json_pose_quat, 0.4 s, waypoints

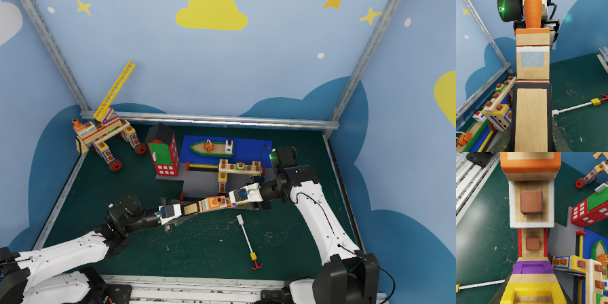R 247 -122 215, 5 76 -65, 90 25 36, 31. L 212 17 206, 31 -95 -9, -89 -26 -37, 31. Camera -115 -76 901, 62 -1 -78, 3 -100 3
{"right": {"position": [0.247, -0.122, 0.215], "rotation": [0.203, -0.490, -0.766, -0.365], "gripper": 0.031}, "left": {"position": [0.212, 0.017, 0.206], "rotation": [0.285, 0.503, -0.539, 0.612], "gripper": 0.031}}

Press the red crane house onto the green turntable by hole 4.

{"right": {"position": [0.245, -0.121, 0.215], "rotation": [0.206, -0.489, -0.765, -0.364], "gripper": 0.000}, "left": {"position": [0.212, 0.017, 0.205], "rotation": [0.285, 0.504, -0.539, 0.612], "gripper": 0.058}}
